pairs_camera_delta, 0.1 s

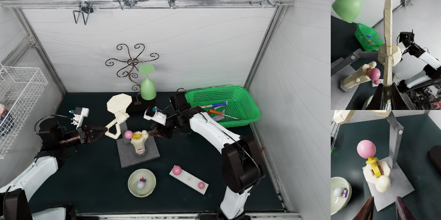R -56 90 835, -78 34 52, 13 -73 67, 35. L -243 80 761, 92 -26 29, 26 -15 -95, 14. Camera 878, 0 -65 -76

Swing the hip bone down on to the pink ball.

R: position x=+0 y=+0 z=+0 grip=-1 | L: position x=+6 y=+20 z=+10 rotation rx=+14.0 ry=-3.8 rz=+7.7 grip=-5
